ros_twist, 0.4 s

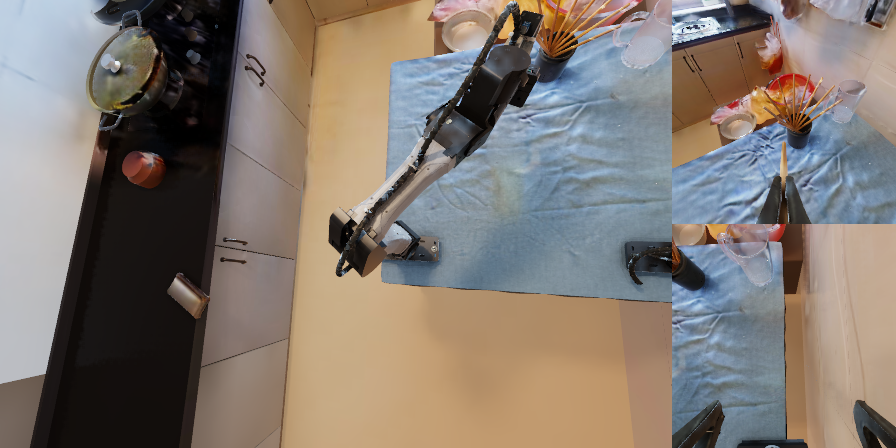R 269 -355 255, 48 0 -88, -2 -100 -1, 93. L 333 67 269, 83 -41 -38, -46 -89 -3, 5. Camera -100 197 868, 17 33 -93, 7 -95 -32

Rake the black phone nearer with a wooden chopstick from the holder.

right_twist: {linear: {x: 0.000, y: 0.000, z: 0.000}, angular: {x: 0.00, y: 0.00, z: 0.00}}
right_gripper: {position: 0.093}
left_twist: {linear: {x: 0.117, y: -0.118, z: -0.034}, angular: {x: 0.13, y: 0.20, z: -0.10}}
left_gripper: {position: 0.000}
